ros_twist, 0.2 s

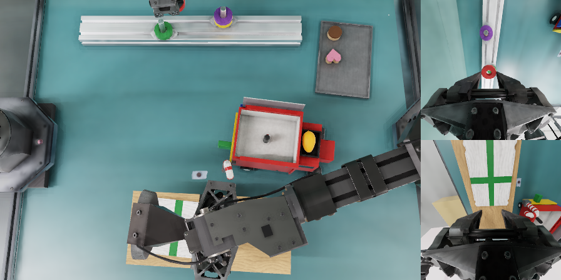R -175 6 133, 0 0 -100, 99 -11 0, 53. L 271 96 135, -1 -8 -100, -100 -8 2, 40. Camera -167 -9 796, 23 4 -97, 1 -100 -4

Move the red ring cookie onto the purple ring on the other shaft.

right_twist: {linear: {x: 0.000, y: 0.000, z: 0.000}, angular: {x: 0.00, y: 0.00, z: 0.00}}
right_gripper: {position: 0.053}
left_twist: {linear: {x: 0.029, y: -0.112, z: 0.004}, angular: {x: -0.01, y: 0.00, z: -0.10}}
left_gripper: {position: 0.025}
